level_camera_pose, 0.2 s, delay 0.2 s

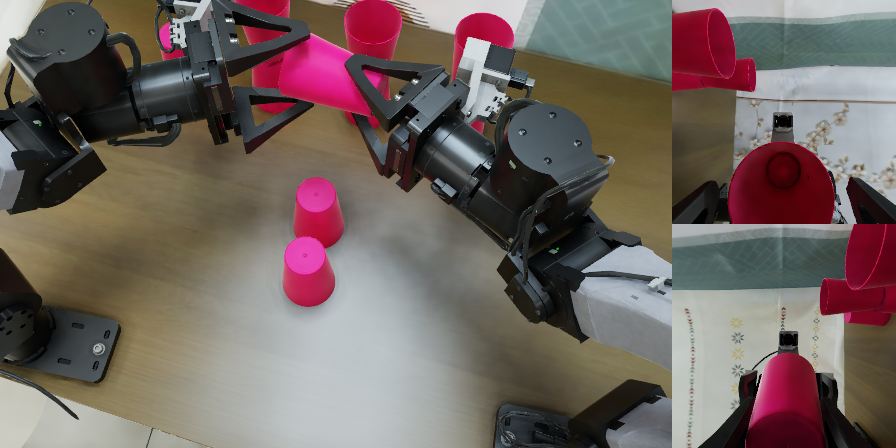R 18 475 343, -72 0 69, 0 100 -1, 50. L -40 474 361, 97 1 24, 1 -100 2, 91. Camera 705, -1 92 40, 100 1 0
R505619336428500569500600499050 L490619340597501524501400502091

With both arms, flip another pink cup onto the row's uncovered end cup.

R505619336428500569500600499048 L490619342596502527501400502092
